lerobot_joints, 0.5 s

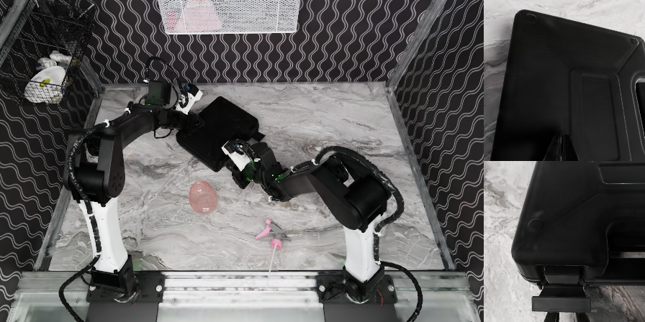R joints 39 114 51 30 -11 -7, 362 32 35, 51 67 -54, 79 -62 -2, 11. L joints -9 122 87 -20 33 12, 502 133 81, 41 -61 -68, -60 -74 30, 3. Camera -102 -22 852, 51 2 -86, 0 -100 -2
{"right_j1.pos": 38.9, "right_j2.pos": 114.4, "right_j3.pos": 51.0, "right_j4.pos": 30.2, "right_j5.pos": -10.7, "right_j6.pos": -6.6, "right_grip.pos": 12, "left_j1.pos": -9.0, "left_j2.pos": 121.9, "left_j3.pos": 87.4, "left_j4.pos": -19.9, "left_j5.pos": 32.7, "left_j6.pos": 12.2, "left_grip.pos": 4}

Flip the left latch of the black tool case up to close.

{"right_j1.pos": 39.0, "right_j2.pos": 115.2, "right_j3.pos": 52.5, "right_j4.pos": 31.6, "right_j5.pos": -10.8, "right_j6.pos": -6.9, "right_grip.pos": 11, "left_j1.pos": -9.3, "left_j2.pos": 122.4, "left_j3.pos": 86.6, "left_j4.pos": -21.3, "left_j5.pos": 32.1, "left_j6.pos": 12.4, "left_grip.pos": 4}
